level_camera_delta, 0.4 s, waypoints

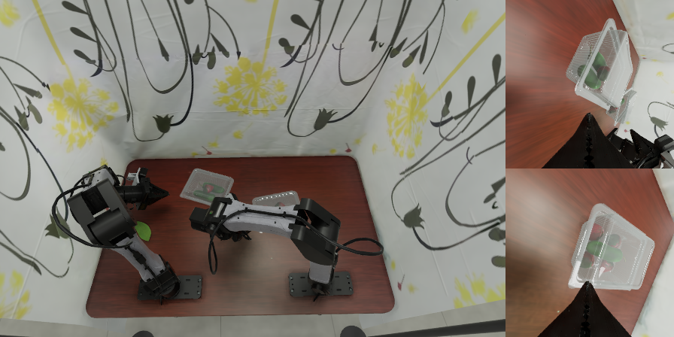R -15 847 355, 36 81 47, 70 -56 43, 0. L -319 865 463, 76 57 32, 52 -82 24, 0. Camera 969, -1 84 55, 100 1 0

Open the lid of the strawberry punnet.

R506507477509476480500 L499501500
